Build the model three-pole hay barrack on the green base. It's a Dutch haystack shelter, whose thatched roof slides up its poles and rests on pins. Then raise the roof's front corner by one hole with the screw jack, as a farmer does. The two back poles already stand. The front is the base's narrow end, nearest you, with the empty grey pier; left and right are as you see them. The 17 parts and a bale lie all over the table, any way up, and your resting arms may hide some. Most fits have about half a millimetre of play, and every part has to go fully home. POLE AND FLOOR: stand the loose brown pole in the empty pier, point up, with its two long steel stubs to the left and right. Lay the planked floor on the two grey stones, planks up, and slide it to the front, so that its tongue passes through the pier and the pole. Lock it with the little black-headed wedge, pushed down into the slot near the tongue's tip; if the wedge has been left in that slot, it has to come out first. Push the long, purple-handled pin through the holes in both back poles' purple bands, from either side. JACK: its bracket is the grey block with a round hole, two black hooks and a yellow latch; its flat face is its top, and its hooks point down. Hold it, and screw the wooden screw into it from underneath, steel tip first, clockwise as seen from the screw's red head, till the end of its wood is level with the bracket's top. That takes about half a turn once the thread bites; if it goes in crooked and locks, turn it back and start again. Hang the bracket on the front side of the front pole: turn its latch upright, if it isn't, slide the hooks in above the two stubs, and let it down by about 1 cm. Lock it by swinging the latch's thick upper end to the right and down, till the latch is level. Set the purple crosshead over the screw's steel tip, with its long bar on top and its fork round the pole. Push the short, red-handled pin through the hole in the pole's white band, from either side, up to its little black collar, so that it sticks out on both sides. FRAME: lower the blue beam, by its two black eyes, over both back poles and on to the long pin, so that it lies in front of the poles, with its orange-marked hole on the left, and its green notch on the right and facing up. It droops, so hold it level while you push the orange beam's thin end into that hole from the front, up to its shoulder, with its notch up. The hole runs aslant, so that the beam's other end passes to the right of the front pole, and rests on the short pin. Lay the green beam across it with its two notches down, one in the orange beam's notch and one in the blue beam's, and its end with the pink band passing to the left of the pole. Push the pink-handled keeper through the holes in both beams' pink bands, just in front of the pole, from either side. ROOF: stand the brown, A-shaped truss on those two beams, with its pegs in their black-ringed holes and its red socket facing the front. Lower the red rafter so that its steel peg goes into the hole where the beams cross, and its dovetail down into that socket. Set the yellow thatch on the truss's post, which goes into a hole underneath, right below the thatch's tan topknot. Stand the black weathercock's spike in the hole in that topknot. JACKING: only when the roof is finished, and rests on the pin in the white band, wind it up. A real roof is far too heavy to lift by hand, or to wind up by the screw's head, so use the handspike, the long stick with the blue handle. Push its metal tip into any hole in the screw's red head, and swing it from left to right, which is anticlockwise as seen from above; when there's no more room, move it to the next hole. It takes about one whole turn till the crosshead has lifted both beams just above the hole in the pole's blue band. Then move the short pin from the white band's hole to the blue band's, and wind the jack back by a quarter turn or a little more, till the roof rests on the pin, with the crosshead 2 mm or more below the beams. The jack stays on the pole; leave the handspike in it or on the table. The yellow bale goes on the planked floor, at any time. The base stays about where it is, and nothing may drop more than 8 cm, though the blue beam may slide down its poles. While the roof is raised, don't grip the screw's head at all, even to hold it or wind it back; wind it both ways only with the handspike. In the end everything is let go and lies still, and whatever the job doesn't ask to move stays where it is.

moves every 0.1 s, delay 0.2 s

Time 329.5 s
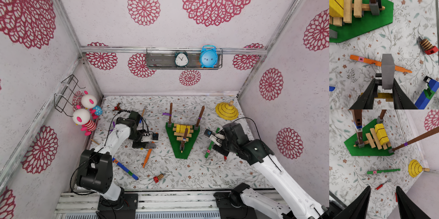C552 R568676337483581556544455578053 L482701345545589498494501400035

R456493506521456477500 L564467486483496480490
R451493507523457477500 L547472490487497485490
R448495507524458477500 L534476493490498488490
R445497502525459479500 L523481497495498491490
R444498497525461480500 L517484500498499493490
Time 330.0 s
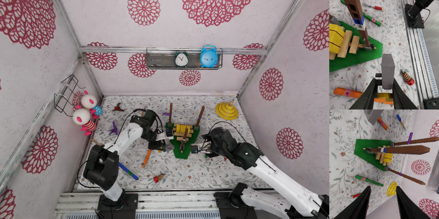C552 R551674337469573560482433572053 L506694338563576482496481402035

R448501491522465483500 L513487502500500495490
R453503487519469485500 L511488503501500495490
R466504489515477489500 L509488504501500496490
R476504492511484492500 L508488505501500496490
R485505495507490495500 L508489505501500496490
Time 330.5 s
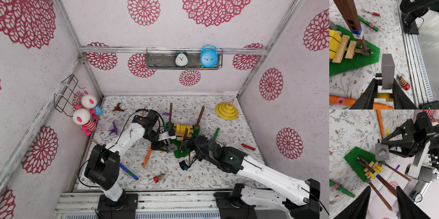C552 R531674333454566559440428534053 L509692336566573480496476403035

R489507495504493496500 L507489504501500496490
R494507497503495497500 L506491502501500497490
R497507498502497497500 L504494501
R499506500 L502496501
R499506500 L501497502
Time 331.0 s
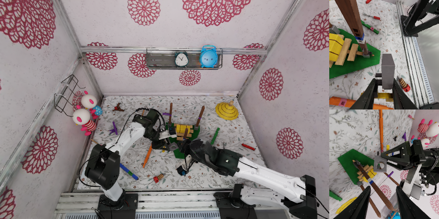C552 R525674330450565557433429521053 L511690337568571480496477403035

R499506499 L500498502
R499506500
R499505500
R500504500
hold
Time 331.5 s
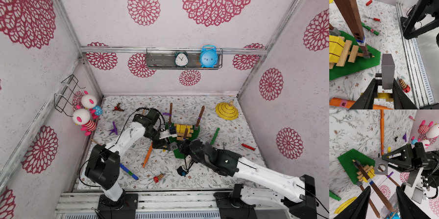C552 R525675330450565557432430520053 L511689338568570480495477403035

hold
hold
hold
R492503505501500504500
R485507511501500507500
R484512513501500505500
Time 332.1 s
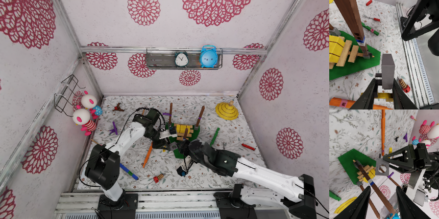C552 R525676330450565558431430519053 L511689338568570480495477403035

R486513513500500504500
R489509513500500503500
R491506512500500503500
R491506511
R493508510
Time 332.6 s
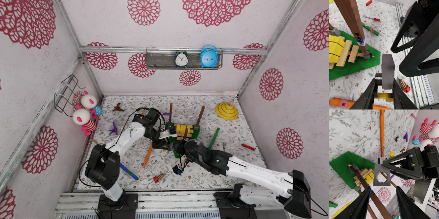C552 R521682334449563559433428519053 L511689338568570480495477403035

R495510508498500500500
R497510507
R498507504
R499502503
R499501502
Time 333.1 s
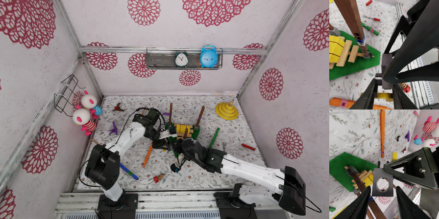C552 R519685337450563559433429519053 L511689338568570480495477403035

hold
hold
R500502501
hold
hold
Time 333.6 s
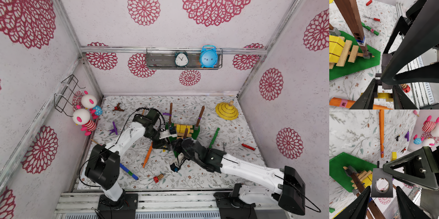C552 R519685338450563559433428520053 L511689338568570480495477403035

R500501500499500500460
R500500500500500500460
R500499500500500500462
R500499500500501500462
R500499500500501500462
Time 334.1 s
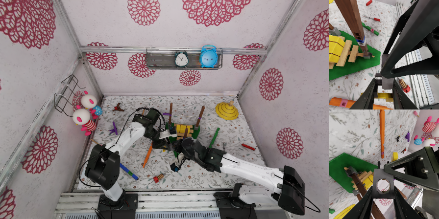C552 R519686338449564558433428520038 L511689338568570480496477403035

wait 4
L500501500500500500514
L500500500500500500514
L500500500500500500513
R500498500
R500497501
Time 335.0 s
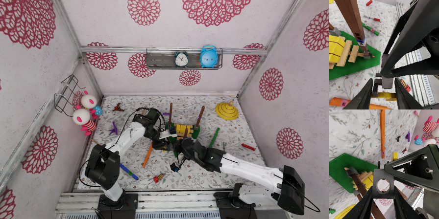C552 R519687338450564558433429521038 L511689338568570481496477403047

R500497501
R500497501 L491495495498502501500
R499497500 L482490490496503502500
R499497500 L478483494498503501500
R499497501 L476479500499501501500
R500497501 L480479502
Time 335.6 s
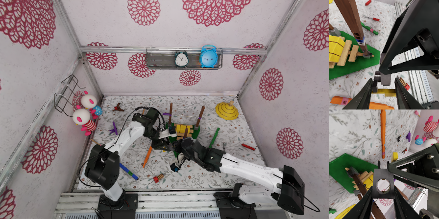C552 R519687337450565558433429521038 L509688338568571480494477403047

R500497501 L484481501500501500500
R500497500 L488487500499500500500
R499498500 L491491500499499499500
R500498500 L494494499
L496496498
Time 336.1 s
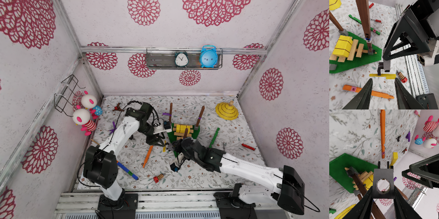C552 R519686338450564558433429521038 L503681341568571482495479402047

L497496498
L498496497
L498496498
L498496498
L498496498
L499497498
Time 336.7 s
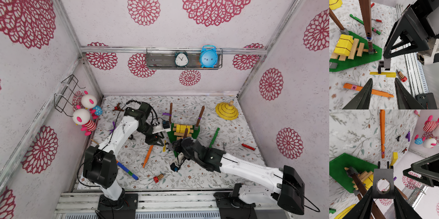C552 R519686338450564558433429521038 L502681341568571482496479402047

L500498498
L501498499
hold
hold
hold
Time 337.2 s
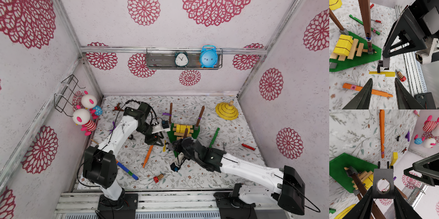C552 R519686338450564558433428521038 L502680340568570481496478403047

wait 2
R516516488481509502490
R533531475461519505490
R546532471452529508490
R552528470451535509490
R548518469454537510490 L498519496494489516500
R543512468457539511490 L497537491487477532500
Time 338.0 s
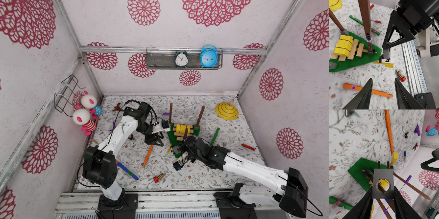C552 R528691334457576548444436552038 L502680340569570481496478402047

R541506474462541512490 L498553475486472543500
R542504480465544512490 L498563462487470548500
R545500493472548512490 L492563455494470548500
R545496502477550512490 L488558457502470547500
R544492508482552512490 L486549462509476540500
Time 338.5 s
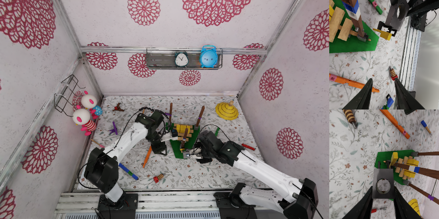C552 R546692328465587534492461592038 L505693329542588480522468408047

R543489512485552513490 L486542467512481534500
R544488512488552514490 L485531480513485526500
R546488511490553514490 L485523490513487519500
R547488507492552515490 L485517497511490514500
R547487506493551515490 L486514496508494511500
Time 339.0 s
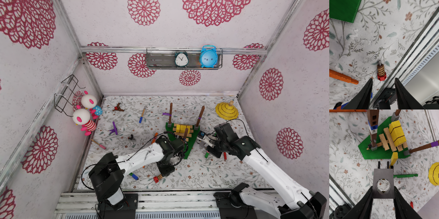C552 R563687335476588541558479579038 L505707309505599487546487412047

R544488504495546513490 L488510499506497508500
R540488502497541512490 L490508501505498506500
R529492500498530509490 L490507504504498505500
R521495498498522507490 L490507504504498505500
R513497499498514505490 L490507503504499505500
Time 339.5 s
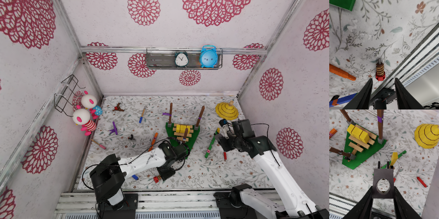C552 R580680340488586550595494532038 L503710307498600492551494414047

R509498499499510504490 L490507503504499505500
R506499499499506502490 L492506503503499504500
R503500499499503501490 L496503502502500502500
R502501499 L499501501
R501502499
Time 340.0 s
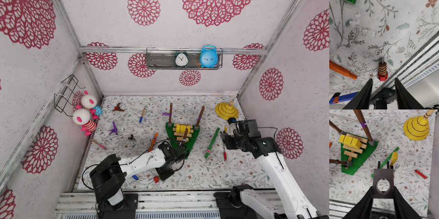C552 R585678340492585552599499517038 L501711308495600494553498415047

R501502499
R501502499
R501502499
hold
hold
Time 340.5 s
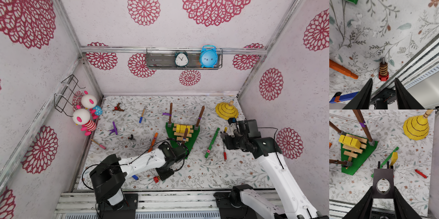C552 R585678340492585552599499516038 L501711308494600496553499415047

hold
hold
hold
hold
hold
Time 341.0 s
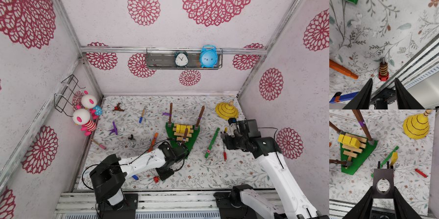C552 R585678340492586551599500515038 L501711308494600496553499415047

hold
L499511499
L498522497499500500500
L496528496498500501500
L497529496498500502500
L499525498
L498524498
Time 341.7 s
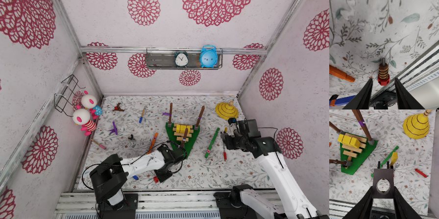C552 R585679340492586551599500515038 L499717306493600495553499415047

L497519497498500502500
L496515497498500503500
L498511498498500503500
L498509498498500502500
L499507498
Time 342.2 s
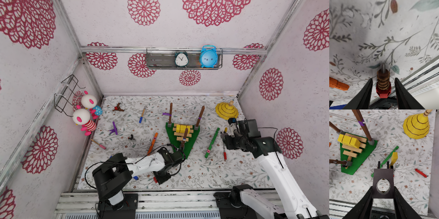C552 R585679340492586551599500515038 L497723305491599494552499415047

L498506498
L499506498
L499505498
L499505499
L499503499
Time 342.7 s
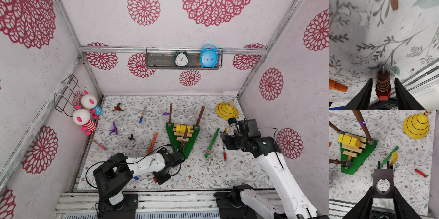C552 R585679340492586551599500515038 L497724305491599493552499415047

hold
hold
L499500500500500501460
L499500500500500501460
L499500500500500501472
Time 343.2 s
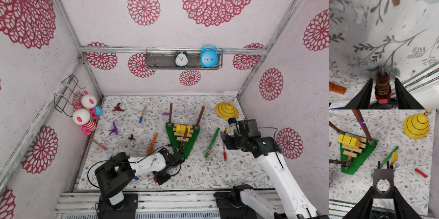C552 R585679340492586551599500515038 L497725305490599492552498415038

L499500500500500500476
L499500500500500501476
L499500500500500500476
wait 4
L495484500499508502490
L491468499499516504490
L510460505501529501490
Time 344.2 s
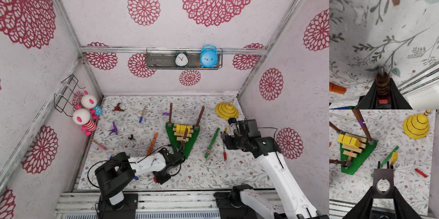C552 R585679340492586551599500515038 L497725305490599492552498415025

L533456513504539495490
L548468513504547494490
L550484510503551498490
L552505503502548502490
L557515499503545502490
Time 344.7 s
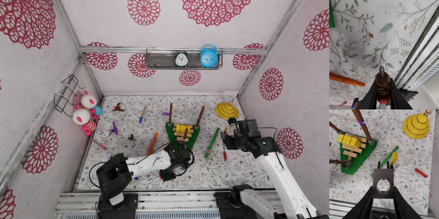C552 R585679340492586551599500515038 L507713307491600498516499401025

L547519498502533500490
L537519498502522498490
L520516501501512498490
L512514504502506498490
L508510504502503498490
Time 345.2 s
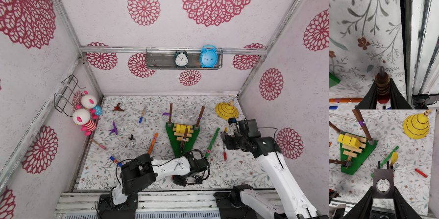C552 R585679340493586551599500515038 L524722304486599502471498404025

L503508503501502499490
L501506502
L501504502
L501504501
L501504501
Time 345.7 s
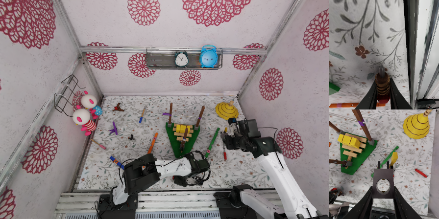C552 R585679340493586551599500515038 L525724304486599503469498405025

L501504501
L501504501
L501504501
L501504501
L501504501
L501504501
L500504501
L499504500
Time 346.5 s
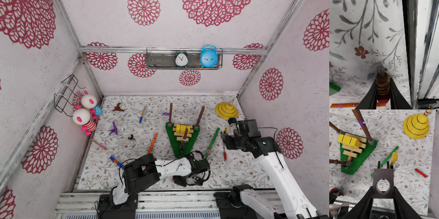C552 R585679340493586551599500515038 L525724304486599503468498405025

L499504500
L499503500
L499503500
L499503500500500501516
L499503500500500501516
L500503500500500500514
hold
L498500499
hold
L494492496499500503500
L489483494498499506500
L493474494498499505500
L498466496499499503500
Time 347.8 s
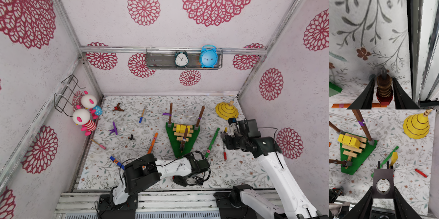C552 R585679340493586551599500515038 L525725305486599504467499406039

L506464499
L506467498500499498500
L505471498500499498500
L506474498500499497500
L506476499501499496500
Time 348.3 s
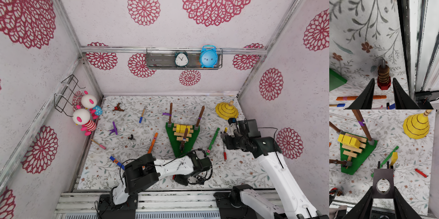C552 R585679340493586551599500515038 L525719305483599503467497406039

L505479499501499496500
L503481498
L503481499500499497500
L503481498500499497500
L503481499500499497500
L503482499501499497500
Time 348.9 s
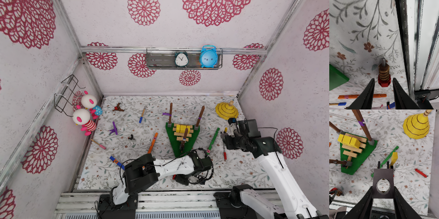C552 R585679340493586551599500515038 L526718305484599503467498406039

L502485499501499497500
L501489499
L501495499
hold
hold
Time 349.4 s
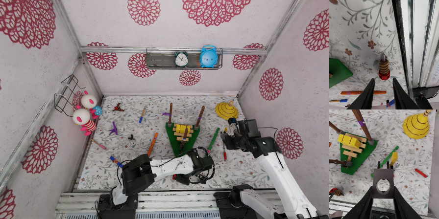C552 R585679340493586551599500515038 L527713305486599504467499405039

hold
hold
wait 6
L521492501492501481515
L541482502485503461515
L539462511485504448508
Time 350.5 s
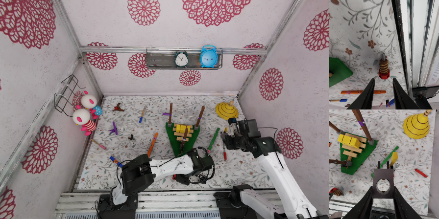C552 R585679340493586551599500515038 L527713304487599503468499405042

L531444521489505441500
L524428520496510436500
L520421514501516432500
L504446515503517437500
L489471519504516443500
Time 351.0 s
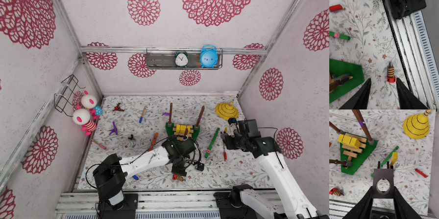C552 R585679340493586551599500515038 L532698310545589490470505405053

L477517515498514458500
L473546507493513468500
L471552493490510475500
L466552485488506481500
L473530483492505483500
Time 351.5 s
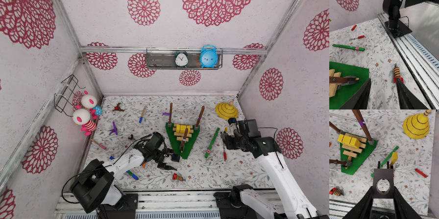C552 R585679340493586551599500515038 L521703316582554481470511405053

L482513487497504484500
L489505490499503487500
L490506490498501491500
L493504492498501494500
L495502494499501496500
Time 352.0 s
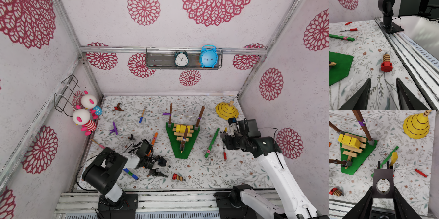C552 R585679340493586551599500515038 L511717311587541474471500404053

L497499496500501496500
L497500496500501497500
L497500496500501497500
L497500496500501497500
L498500496
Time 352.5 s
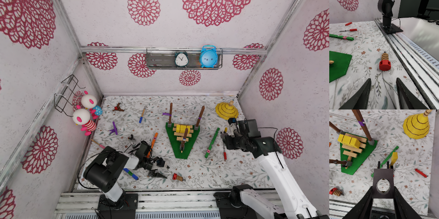C552 R585679340493586551599500515038 L510717310588539473471500404053

L499500497
hold
hold
hold
L513503502501499499500
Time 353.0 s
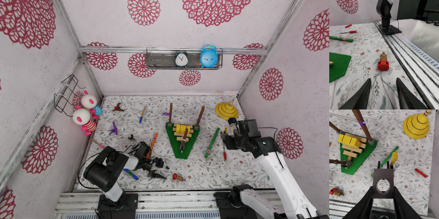C552 R585679340493586551599500515038 L509717309589536473470501405053

L526505504503497498500
L529506503502497498500
L527504504503496499500
L522501507503495499500
L519502505503496500500
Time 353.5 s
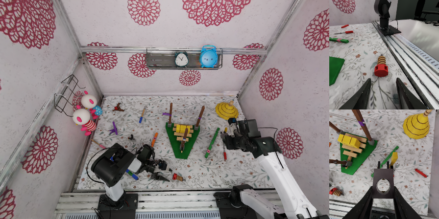C552 R585679340493586551599500515038 L514720307589535470468500405053

L515506499501498501500
L512508496500499502500
L508506498
L506503501501498502500
L504501504501497501500
